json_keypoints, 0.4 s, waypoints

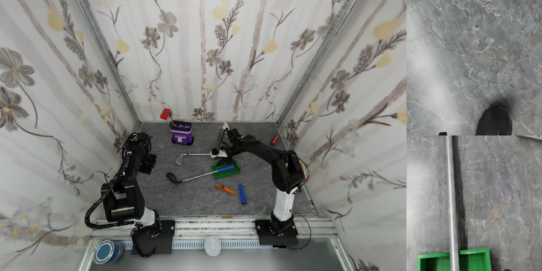R 327 -23 108, -12 66 -74, 98 21 4, 37. L 261 351 136, 3 3 -100, 96 -27 2, 34. Camera -112 73 897, 63 -2 -78, -1 -100 1
{"right": {"points": [341.5, -102.7, 196.2, 299.4, -29.2, 106.5, 355.4, -16.9, 108.6]}, "left": {"points": [256.9, 347.3, 256.4, 286.5, 343.8, 137.1, 234.8, 358.5, 135.9]}}

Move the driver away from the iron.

{"right": {"points": [332.2, -93.4, 204.0, 283.7, -26.4, 112.6, 337.9, -10.8, 112.7]}, "left": {"points": [252.0, 357.1, 267.1, 280.4, 351.6, 147.5, 227.2, 363.2, 146.7]}}
